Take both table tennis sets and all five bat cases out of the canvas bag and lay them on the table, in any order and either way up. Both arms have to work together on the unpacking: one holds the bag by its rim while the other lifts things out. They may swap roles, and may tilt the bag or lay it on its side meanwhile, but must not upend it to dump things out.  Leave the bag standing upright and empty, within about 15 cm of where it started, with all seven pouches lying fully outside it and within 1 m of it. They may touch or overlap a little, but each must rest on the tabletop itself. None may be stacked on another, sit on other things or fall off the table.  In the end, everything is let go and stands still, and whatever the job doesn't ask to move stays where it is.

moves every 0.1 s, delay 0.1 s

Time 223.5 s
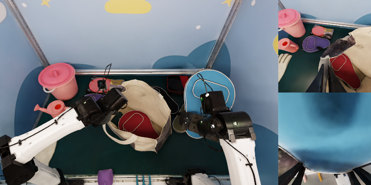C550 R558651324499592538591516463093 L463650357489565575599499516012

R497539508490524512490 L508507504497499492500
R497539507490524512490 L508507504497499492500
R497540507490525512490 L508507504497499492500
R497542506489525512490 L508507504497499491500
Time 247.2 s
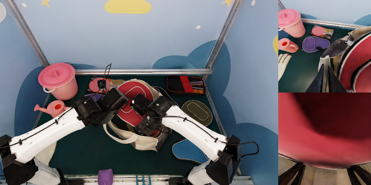C550 R515671336501597524578484561095 L463650358488565575599498517012

R508454496505509508490 L507506502497500492500
R507463497504508507490 L508506502496500492500
R513465496505509504490 L508507502496500492500
R517465494506510502490 L507507502496500492500
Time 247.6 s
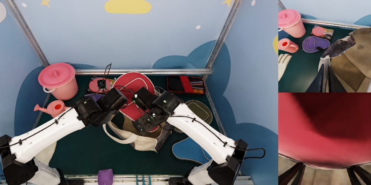C550 R513659336493595530581488557095 L463650358489565575599498516012

R517454496509512504490 L507507502496499492500
R518460497508511502490 L506508502496499493500
R516459498511507504490 L504508502496499494500
R512463501513504503490 L505508502496499494500
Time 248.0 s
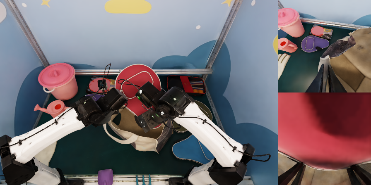C550 R517646335491592537586489549095 L463650358490565575599497516012

R509459504515502504490 L505508502496499494500
R506467506513502503490 L505508502496499494500
R507464506514502504490 L505508502496500494500
R507462505515502504490 L505508502496500494500
